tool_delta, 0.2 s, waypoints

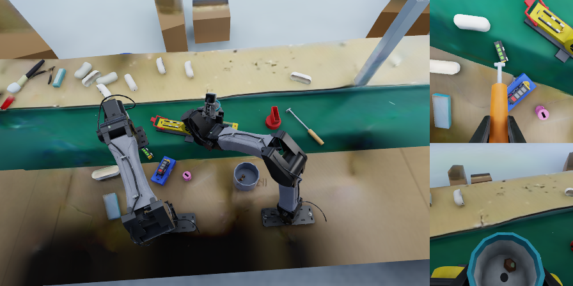R -20 791 591, 19 33 92, 98 0 -20, 56. L -293 751 410, -14 93 34, 92 -1 40, 18. Camera 982, -2 88 48, 100 2 0

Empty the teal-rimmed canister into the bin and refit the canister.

R505494499508500499459 L501500500500500500482
